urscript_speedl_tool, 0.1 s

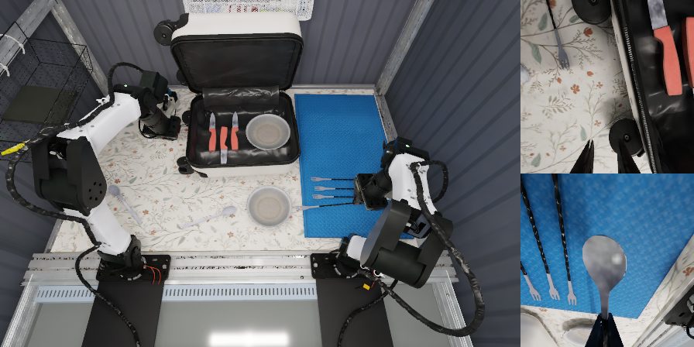R 293 740 347, -20 98 4, 11 6 -99, 4. L -275 696 557, 9 95 29, 98 -4 -18, 21. Camera 827, 1 86 52, 100 -1 0

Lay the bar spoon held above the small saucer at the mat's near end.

speedl(in_tool([0.066, 0.032, 0.006, -0.01, -0.01, 0.15]), a=5) # right
rq_move(255) # right
speedl(in_tool([0.052, -0.053, 0.053, 0.02, -0.03, -0.16]), a=5) # left
rq_move(196) # left
